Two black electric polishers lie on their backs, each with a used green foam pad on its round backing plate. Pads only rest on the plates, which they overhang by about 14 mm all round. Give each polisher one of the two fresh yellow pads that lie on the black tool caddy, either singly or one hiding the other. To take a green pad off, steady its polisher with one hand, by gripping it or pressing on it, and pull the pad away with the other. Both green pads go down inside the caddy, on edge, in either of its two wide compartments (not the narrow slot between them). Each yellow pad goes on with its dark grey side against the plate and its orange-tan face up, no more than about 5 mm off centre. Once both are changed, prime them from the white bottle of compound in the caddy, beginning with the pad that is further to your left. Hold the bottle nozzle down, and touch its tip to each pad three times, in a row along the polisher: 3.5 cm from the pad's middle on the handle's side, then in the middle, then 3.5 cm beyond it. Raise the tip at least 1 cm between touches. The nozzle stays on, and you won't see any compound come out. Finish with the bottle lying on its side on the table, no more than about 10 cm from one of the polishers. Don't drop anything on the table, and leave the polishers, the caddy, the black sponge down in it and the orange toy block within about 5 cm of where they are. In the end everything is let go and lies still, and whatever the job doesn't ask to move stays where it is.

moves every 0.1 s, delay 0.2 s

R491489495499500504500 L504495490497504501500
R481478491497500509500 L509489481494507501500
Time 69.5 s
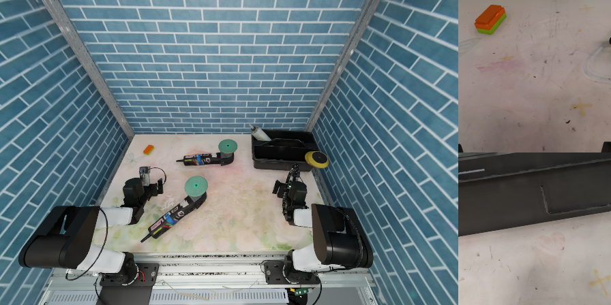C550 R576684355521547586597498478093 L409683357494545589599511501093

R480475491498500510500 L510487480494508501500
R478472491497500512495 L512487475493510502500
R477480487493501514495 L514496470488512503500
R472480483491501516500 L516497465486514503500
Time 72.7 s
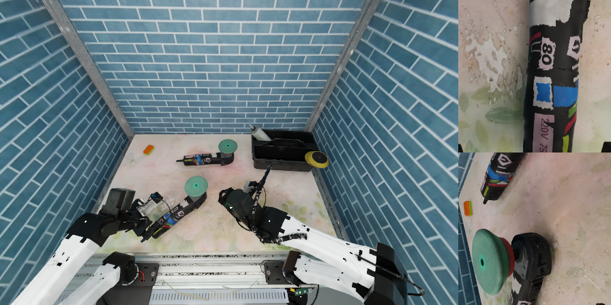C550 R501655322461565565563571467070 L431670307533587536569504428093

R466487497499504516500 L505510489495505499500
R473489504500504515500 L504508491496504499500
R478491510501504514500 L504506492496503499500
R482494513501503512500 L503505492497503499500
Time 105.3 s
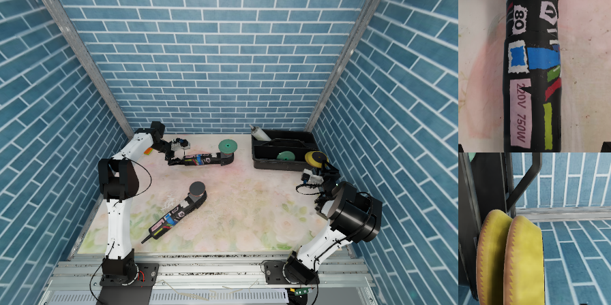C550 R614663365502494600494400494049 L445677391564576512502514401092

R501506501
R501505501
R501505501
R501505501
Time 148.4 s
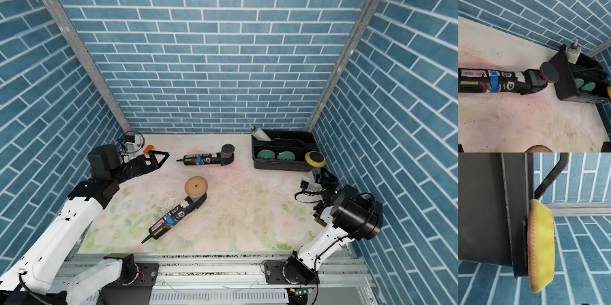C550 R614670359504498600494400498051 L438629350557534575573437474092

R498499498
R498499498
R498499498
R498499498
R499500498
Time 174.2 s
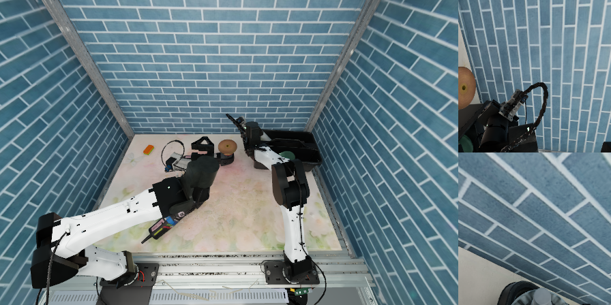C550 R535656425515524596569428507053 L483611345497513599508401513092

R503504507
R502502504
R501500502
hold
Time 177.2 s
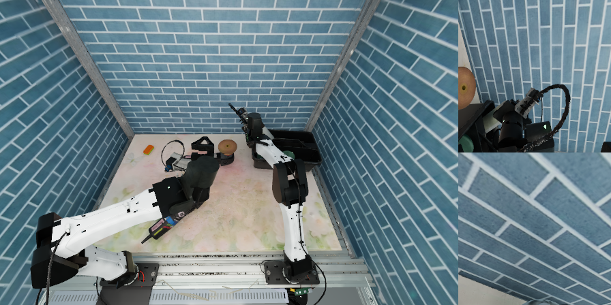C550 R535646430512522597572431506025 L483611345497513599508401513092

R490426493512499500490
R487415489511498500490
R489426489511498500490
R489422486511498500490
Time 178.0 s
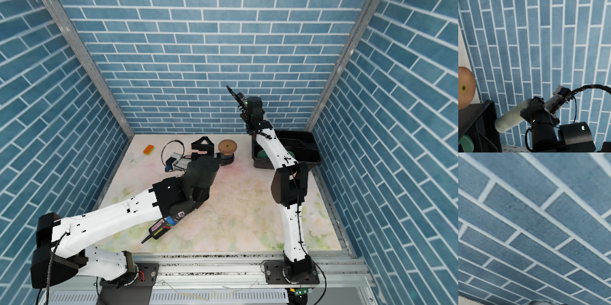C550 R530624429509519598573432507025 L483611345497513599508401513092

R496448489513500500490
R499448490513500500490
R500448490513500500490
R500448490513500500490
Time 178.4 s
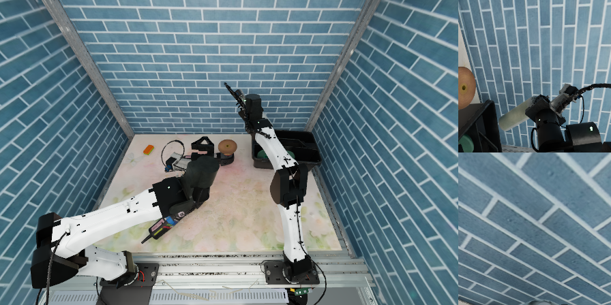C550 R528621428508518598573432507025 L483611345497513599508401513092

R500448490513500500490
R500448490513500500490
R500448490513500500490
R501455487510502508490
R502463484508503515490
R506454474509504523490
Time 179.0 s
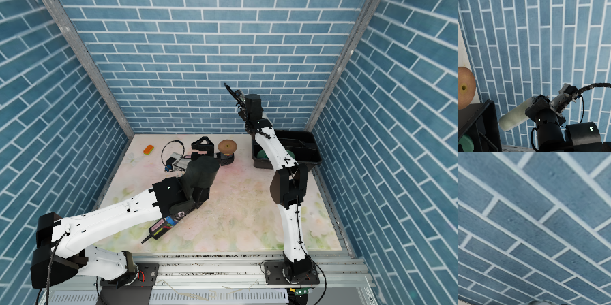C550 R527621428508518598572431507025 L483611345497513599508401513092

R511451466508505527490
R514453462507506528490
R515456460507505527490
R513469467505505522490
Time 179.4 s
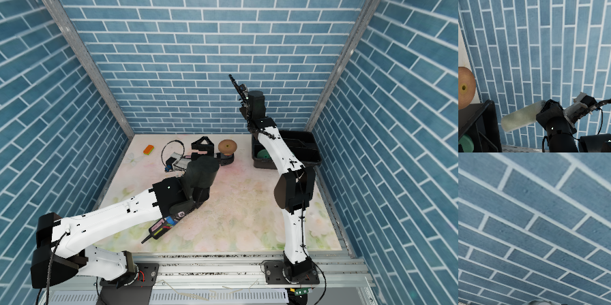C550 R529610421508515599583444502025 L483611345497513599508401513092

R508485466502503521490
R504497466500501520490
R501507461498498521490
R498503458499497522490
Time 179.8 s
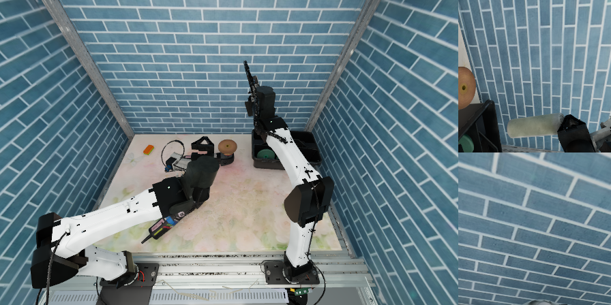C550 R532599409509512599593462497025 L483611345497513599508401513092

R498496460502497522490
R495492459503497523490
R494492459503496524490
R494495464502496522490
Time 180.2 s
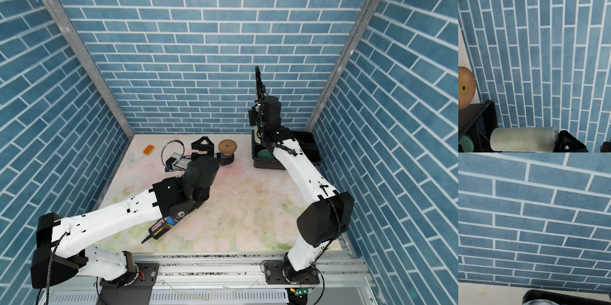C550 R534602396506518598597477499025 L483611345497513599508401513092

R490499465502496524490
R485503465501496525490
R485506474500496522490
R477508477500495523490
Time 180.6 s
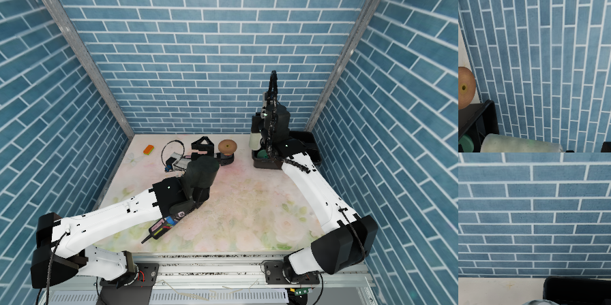C550 R533599382500518598600495501025 L483611345497513599508401513092

R473510479500496525490
R477511485499497521490
R474510489499498522490
R475507494500499521490
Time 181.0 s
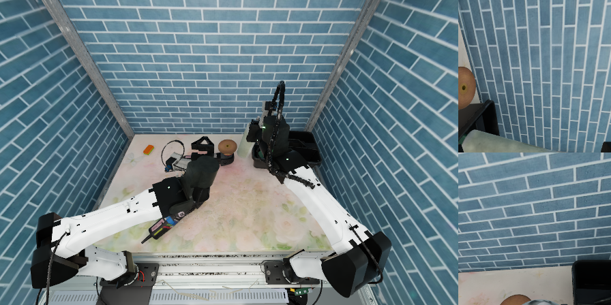C550 R525602371489519598599515508025 L483611345497513599508401513092

R475509494500500521490
R479507495501500518490
R484504499501501516490
R489501501502502515490
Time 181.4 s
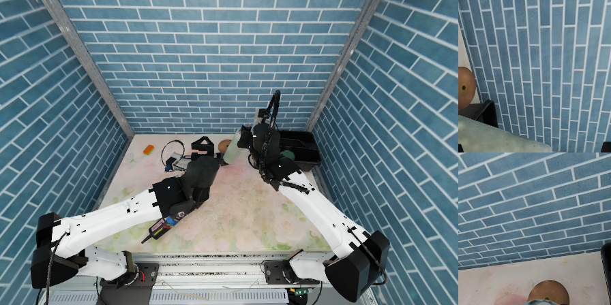C550 R518605368484520597596527510025 L483611345497513599508401513092

R489500502502502514490
R489503502501502513490
R489505503501502511490
R490507504500502510490
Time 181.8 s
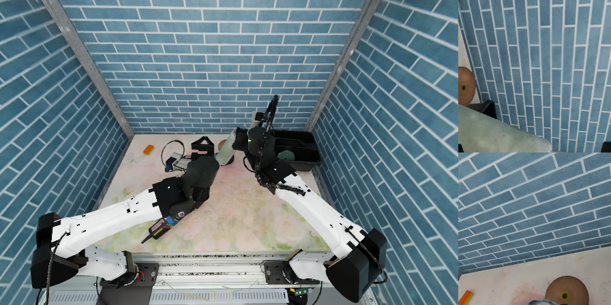C550 R514605367482518597593536511025 L483611345497513599508401513092

R491508505500502510490
R490510505500501510490
R491511506500501509490
R493511507494504526490
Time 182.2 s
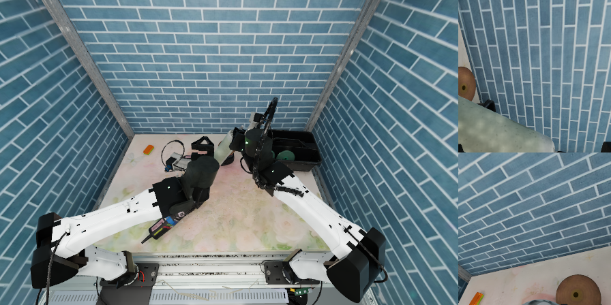C550 R512605365481516597591540511025 L483611345497513599508401513092

R495509507489507543490
R495508508485509558490
R495508507483509565490
R495508507483510569490
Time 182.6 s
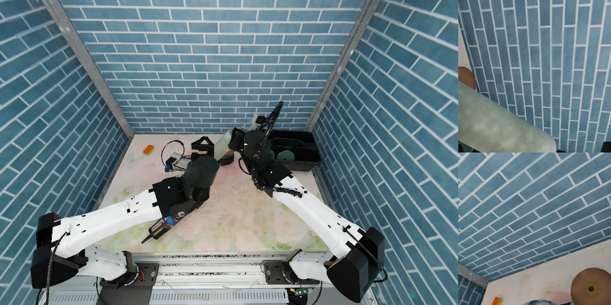C550 R512605365480517597581559506025 L483611345497513599508401513092

R495508507482510571490
R495508507487508554490
R496508508491505536490
R496508508495503521490
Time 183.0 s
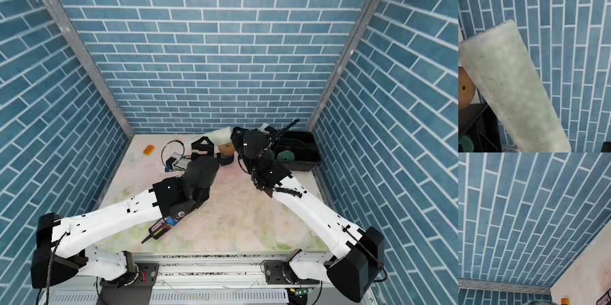C550 R513606366479520596535593488025 L483611345497513599508401513092

R496508508497502513490
R496508508498502510490
R496508508499502508490
R496508508499502507490
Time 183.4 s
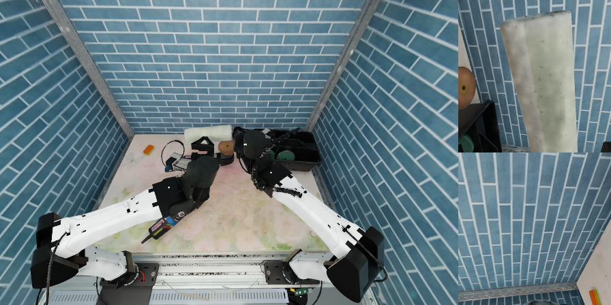C550 R513606366478521595517597483025 L483611345497513599508401513092

R496508508499501507490
R496508508499501506490
R496508507499501506490
R495508507499501506490
R496509508499501506490
R496508508499501506490
R495508507499501506490 L501500513501500498500
R496508508499501506490 L503499527502500496500
R496508508499501506490 L505499540502501493500
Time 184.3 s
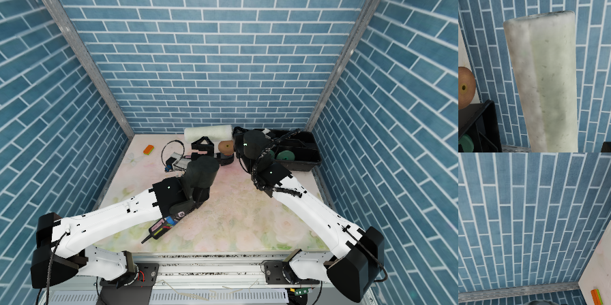C550 R513606366478521595516597483025 L483611345498513599507401513092

R495508508499501506490 L504499547503501492500
R496508508499501506490 L505498533503502493500
R496508508499501506490 L506496529503503493496
R496508507499501506490 L506495530504504493500
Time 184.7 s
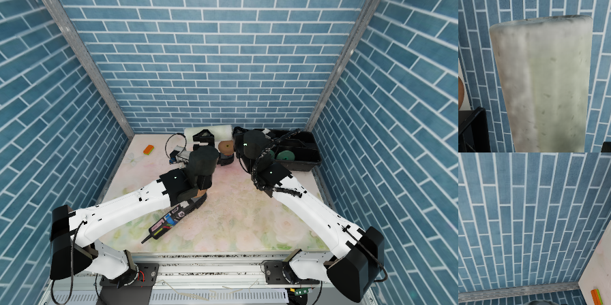C550 R513606366478521595516597483025 L483612358495512599501401512092

R496508507499501506490 L505494525503503494500
R496508508499501506490 L502497517502502496500
R495508508499501506490 L504496506501503498460
R496508507499501506490 L503495503501503498460
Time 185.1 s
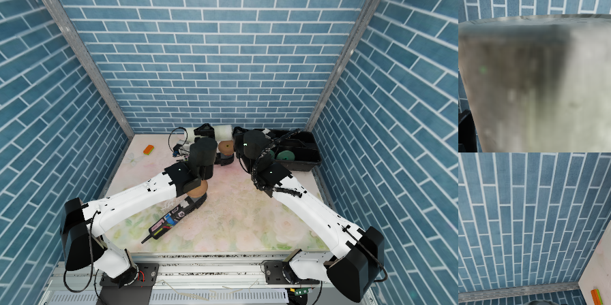C550 R513606366478521595516597483025 L484612365496510599497401510089

R496508508499501506490 L504496502501503498460
R496505508500501507490 L503500501500502499460
R496506508500501507490 L503500501500502499460
R496506508500501507490 L503500501500502499460
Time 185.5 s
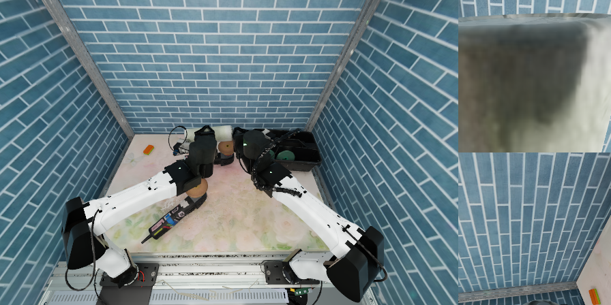C550 R513607366478522595517597482025 L484611365496509600496400509058

R496517508497501504490 L502490501503502496490
R496528508493502502490 L502480501506502493490
R496528508494502502540 L502481501505502493490
R496527508494502502540 L502481501505502493490
R496528508493501501540 L502481501505502493490
R496535507491501498522 L500480500505502493490
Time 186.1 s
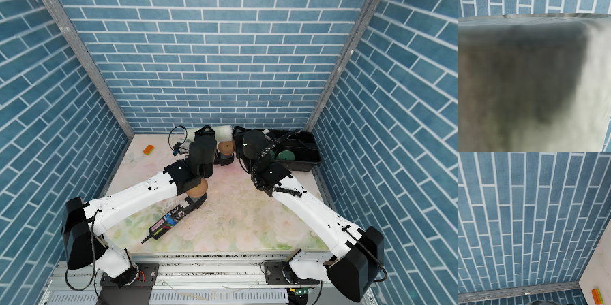C550 R513605366478520596514598483047 L484611365497509600496400509058

R497538507490501496516 L499479500506501493490
R497539507490501496506 L499479500506501493490
R497540506490501495500 L499479499506501493490
R497540506490501495500 L499479499506501493490
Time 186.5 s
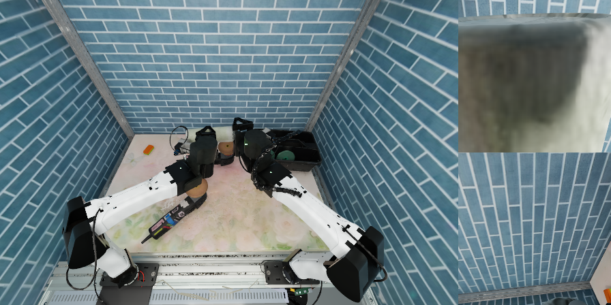C550 R513604366478517596510598485083 L485612366498510600496401510058

R497541506489501495500 L499479499506501493490
R500538492489501495500 L498472499508500491490
R504536478489501495500 L497465498509500489490
R505536475489501494500 L497464498510500489490
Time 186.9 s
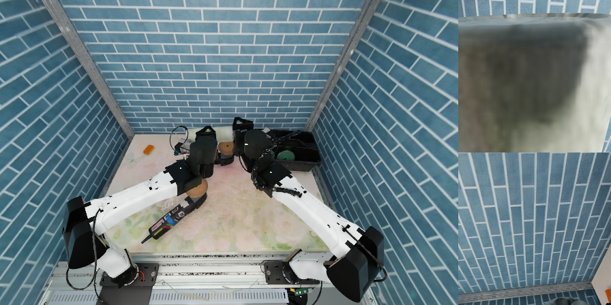C550 R513603366478516596509599486083 L485612366498509600496401509058

R515539473489498493500 L496466498509500489490
R522547477488495492500 L496467498509500490490
R526557475486491490500 L496469498508500491490
R528561484486485489500 L496470498508500491490
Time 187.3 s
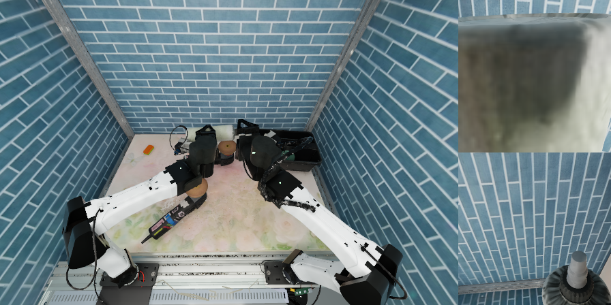C550 R518599355475511596506599490083 L485611366498508600494400508058

R527564492486480489500 L496470498507500491490
R518566499485479489500 L496470498507500491490
R512571501484474490500 L496471498507500491490
R510570500484470492500 L496471498507500492490
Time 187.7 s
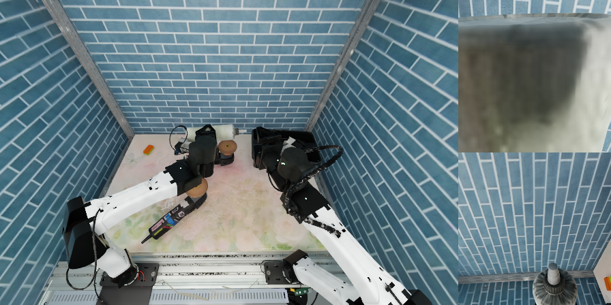C550 R534601350469510595510599493083 L485610366498507600493400507058

R508565499485473494500 L496471498507500492490
R508561500486471496500 L496471498507501509490
R508561502487468497500 L496471498507503526490
R510559503487472499500 L496471498507503528490
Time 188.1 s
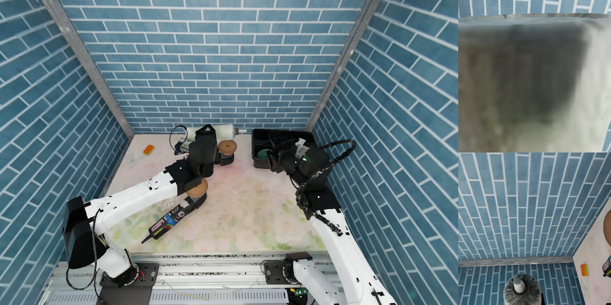C550 R542609351453515587518598492083 L485610366498507600496400507058

R512558504488472500500 L494472494508503523490
R511553503490470501500 L492472491510504515490
R511547504490473502500 L491473490510504509490
R512542504490476503500 L487474485511506510490
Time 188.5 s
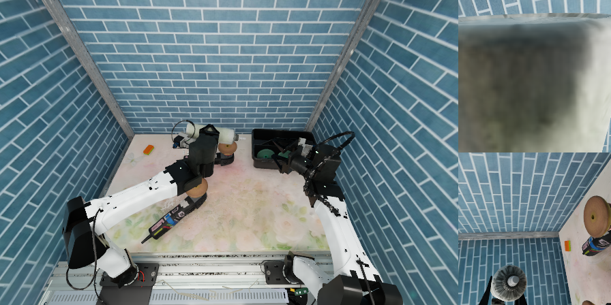C550 R550619356436520574523597493083 L485610366500506600526404506058

R508540500490476504500 L485469481512507511490
R506538498489480505500 L482467477514509513490
R506540496487484506500 L482464476515509514490
R500537490485489508500 L483465476516509515490
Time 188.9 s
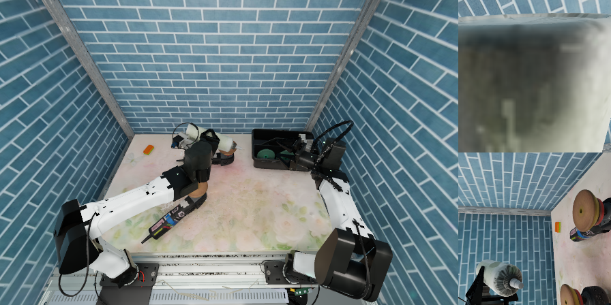C550 R555623361426521563528596501083 L484613363505505600542409502058

R497531489485492508500 L483467477516509515490
R496528489484494509500 L484470478516510516490
R498526491484496509500 L484471478516510517490
R498527493484497509500 L484470478516510517490
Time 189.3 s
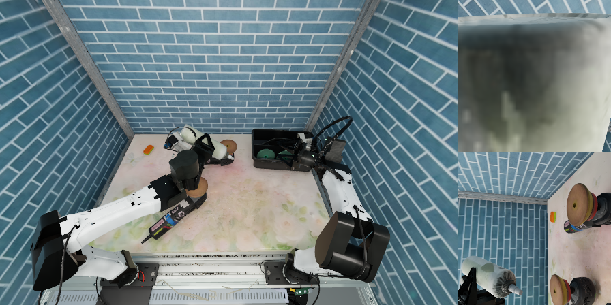C550 R557626361421522557530595504083 L479612357514501599561421492058

R499527494483497509500 L485470478516510516490
R499527494483497509500 L485471477516511516490
R499527494483497510500 L485472477516511517490
R499528494483498510500 L486474477515511517490
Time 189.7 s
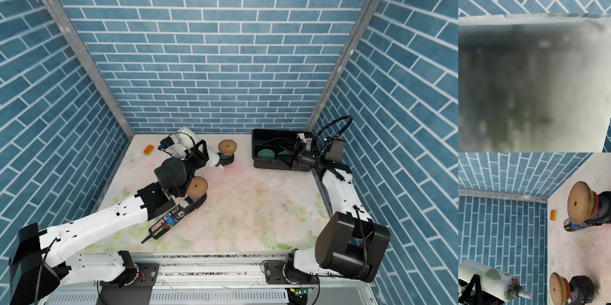C550 R556625361420523556531595506083 L475612350525499597577440479058

R499528494483498510500 L487475477515511518490
R499528494483498510500 L488479477514511519490
R499529494483498510500 L488485477513511521490
R499529494482498510500 L488488476513511521490
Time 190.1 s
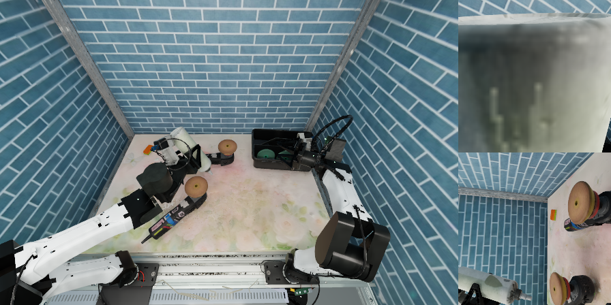C550 R556625361420522556531595506083 L470609345535496594585459467058

R499529493482498510500 L489489476512511522490
R499529493482498510500 L489491476512511522490
R499529493482498510500 L490493477512511521490
R499529493482498510500 L493493482510509515490
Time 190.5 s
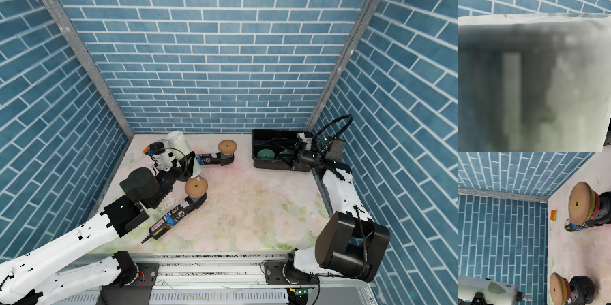C550 R556625361420522556531595506083 L467610340543499590588480458058

R499529493482498510500 L497498487509507509490
R499529493482498510500 L500499491508505505490
R499529494483498509500 L499500493507504502490
R499524494485499507500 L497493494508503499490
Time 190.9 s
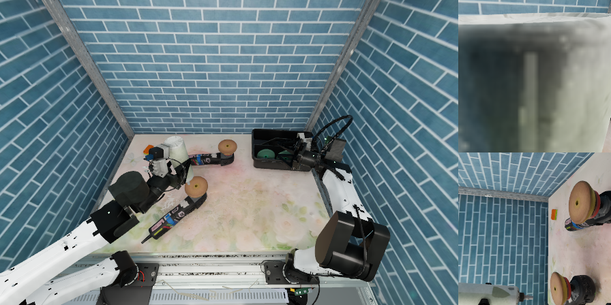C550 R556626361419522555529596504083 L465614335550505587587499450058

R498513495490499505500 L496486493509503497490
R498506494494499503500 L495483493509502496490
R498505495495499503500 L496482494510502495490
R498505495495499503500 L496481494510502495490
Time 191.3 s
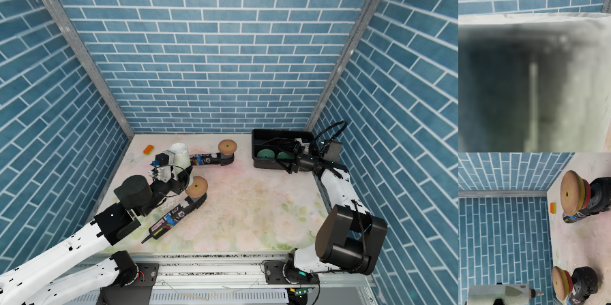C550 R557631361418523553525597496083 L465619335551509586586504449058

R498505496495499502500 L497480495510502494490
R499505496495500502500 L497474496510502493490
R499505496495500502500 L497470497510502491490
R499505497496500502500 L497469497510501491490
